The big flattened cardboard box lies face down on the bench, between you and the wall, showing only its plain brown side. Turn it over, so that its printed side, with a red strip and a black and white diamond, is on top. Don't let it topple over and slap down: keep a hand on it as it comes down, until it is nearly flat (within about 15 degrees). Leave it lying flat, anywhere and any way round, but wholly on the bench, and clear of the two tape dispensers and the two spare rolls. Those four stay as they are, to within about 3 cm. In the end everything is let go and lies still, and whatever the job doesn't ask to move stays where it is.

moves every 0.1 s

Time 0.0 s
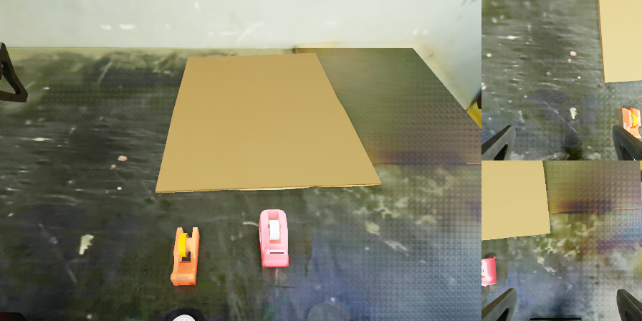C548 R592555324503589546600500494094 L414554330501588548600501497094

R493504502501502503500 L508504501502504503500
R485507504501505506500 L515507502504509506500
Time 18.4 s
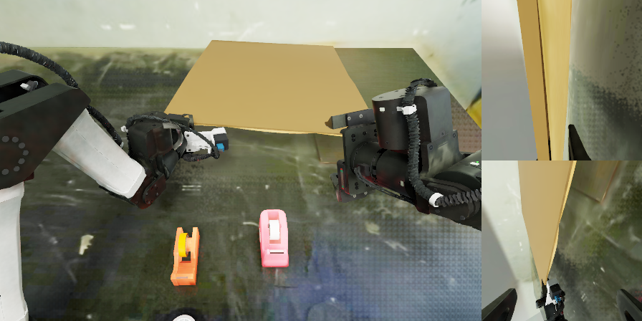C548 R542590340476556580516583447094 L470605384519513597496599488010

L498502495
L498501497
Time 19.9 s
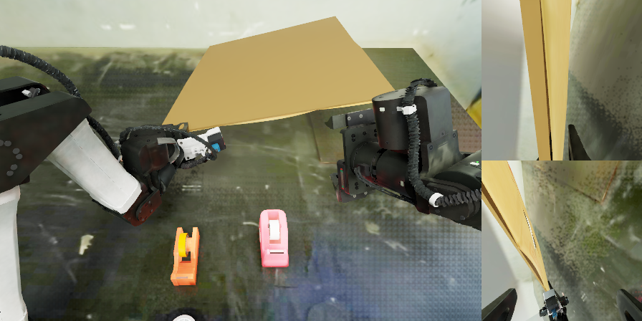C548 R542590340476556580516583447094 L469605376518510598527595485010

L495492482494495452491
L494492485494495451491
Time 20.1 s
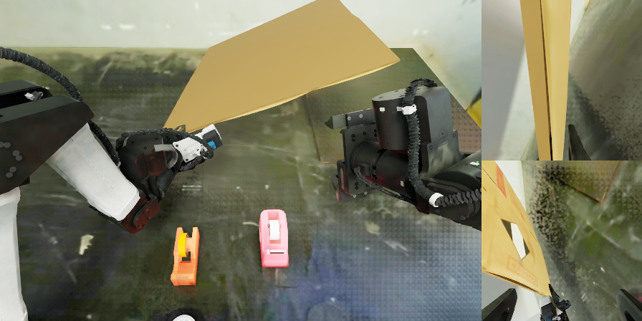C548 R542590340476556580516583447094 L468604374518508598543589485010

L493492487494495450491
L492493490494495450491
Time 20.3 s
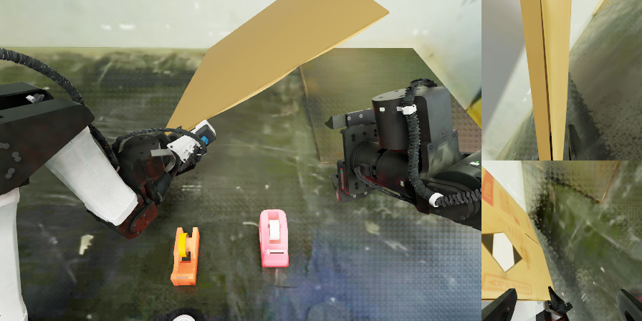C548 R542590340476556580516583447094 L467604372517505598560579486010

L491494490494495450491
L491494491494495451491
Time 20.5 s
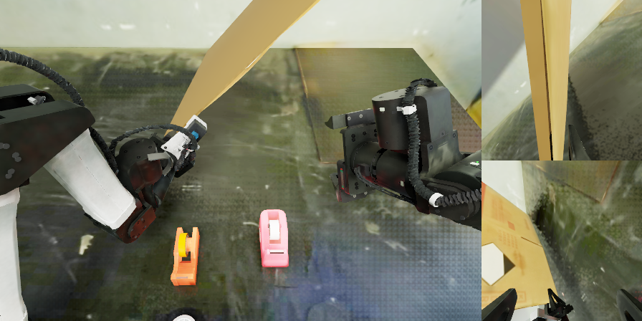C548 R542590340476556580516583447094 L466603371515504599574565486010

L491495491494495452491
L491495493494495452491
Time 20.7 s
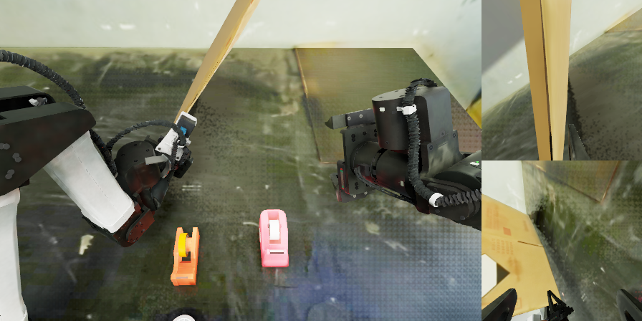C548 R542590340476556580516583447094 L465602369513502599586549488010

L490496494494496453491
L490497495494496454491
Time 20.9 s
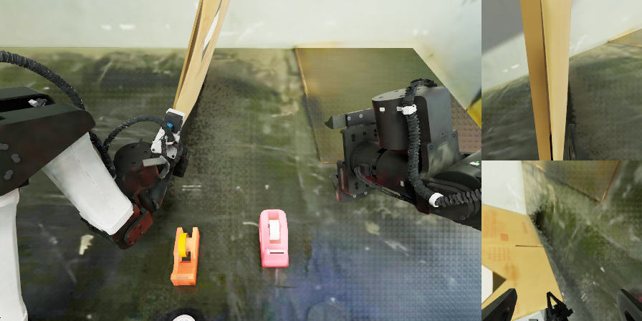C548 R542590340476556580516583447094 L463602369511501599595530489010

L489497496495496455491
L488498498495496456491
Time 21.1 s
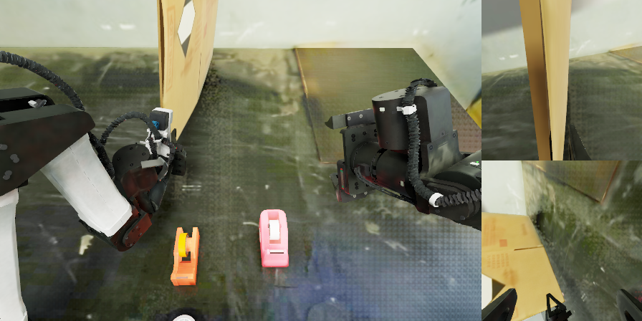C548 R542590340476556580516583447094 L462602368508501600599511492010

L488499500495496457490
L489500501495496457490
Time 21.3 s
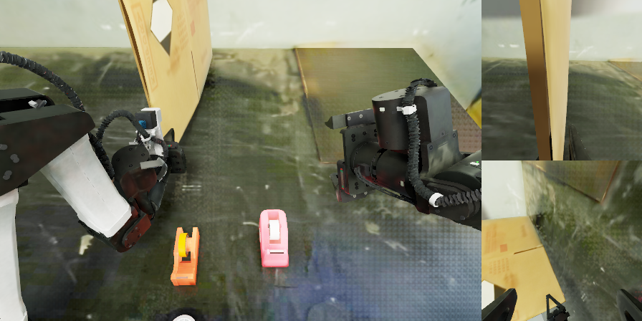C548 R542590340476556580516583447094 L460602368506501600599491494010

L490501501495497458490
L490502501495497459490
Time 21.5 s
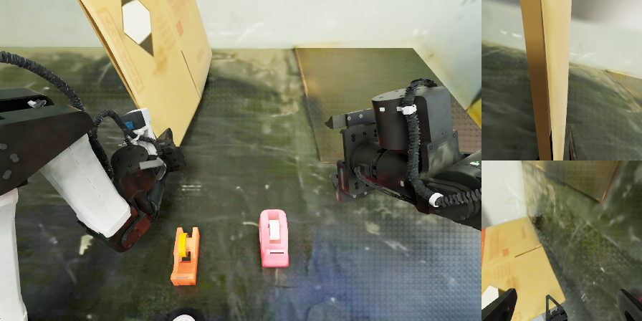C548 R542590340476556580516583447094 L459602368503501600595470497010

L490503502495497460490
L491503502495497461490
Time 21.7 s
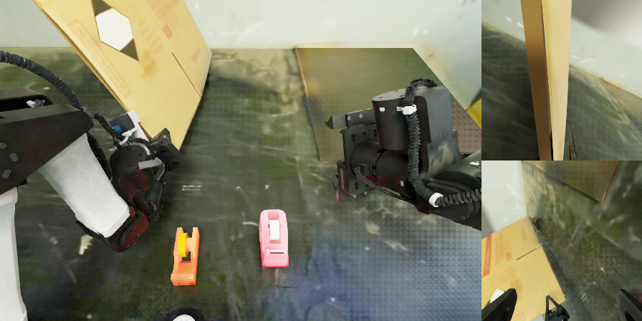C548 R542590340476556580516583447094 L457603368501502600588452500010

L492504503495497462490
L493505503495497464490
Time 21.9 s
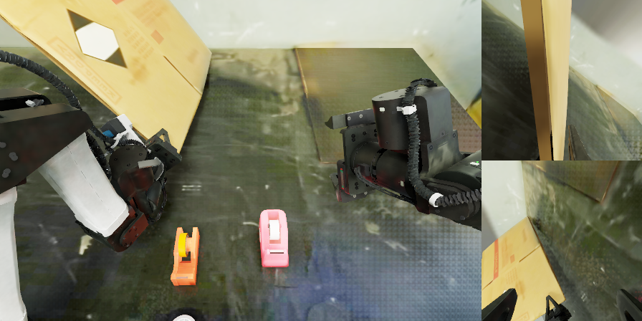C548 R542590340476556580516583447094 L456604368499503600576435502010

L494506504495498465490
L495507504495498467491
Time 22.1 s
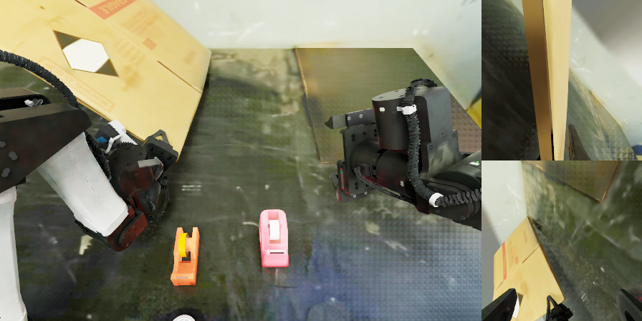C548 R542590340476556580516583447094 L455605368498505600563422505010

L496509505495498468491
L498510505496498471491
